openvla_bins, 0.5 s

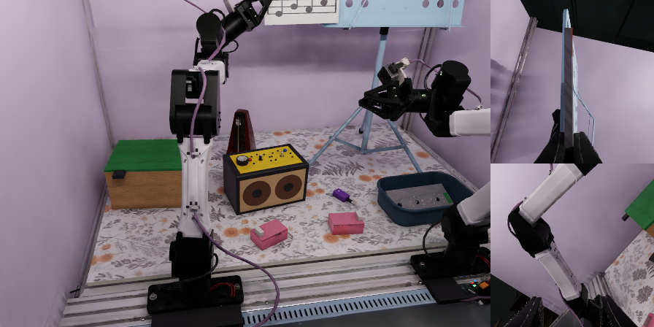R 288 -152 913, -100 -2 -6, -7 35 94, 29. L 56 -411 959, 78 -62 -1, 21 27 -94, 4. Camera 688, 1 -85 -52

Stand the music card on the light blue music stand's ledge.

128 128 128 128 128 128 82 137 127 131 128 128 128 0
